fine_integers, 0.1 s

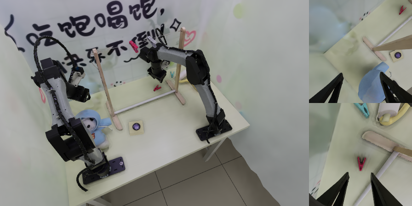R 405 -128 85, 12 -14 -98, -87 -49 -4, 51. L 298 307 239, 36 -23 -90, -58 -82 -2, 79. Camera -295 157 878, 55 -20 -81, -35 -94 0
40528,-12795,8465,26456,-15567,2667,5131,29762,30733,23944,28204,-9020,6428,7927

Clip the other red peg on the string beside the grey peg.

40735,-13068,6353,26033,-16006,1820,5042,29756,30750,23958,28216,-9017,6426,8002
